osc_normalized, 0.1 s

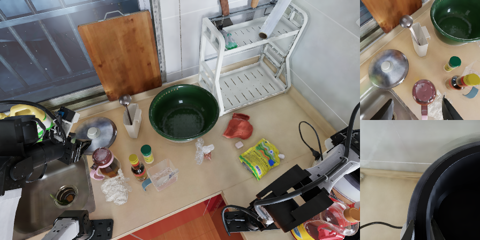R 207 -644 213, 48 -60 -64, -85 -48 -19, 17. L 216 251 302, 65 -33 -69, -47 -88 -3, 55. Camera -112 -47 875, 55 -2 -83, -5 -100 -1

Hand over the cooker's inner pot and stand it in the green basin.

[0.000, 0.000, 0.000, 0.000, 0.000, 0.000, 1.00, 0.000, 0.001, 0.004, -0.001, -0.005, 0.000, -0.21]
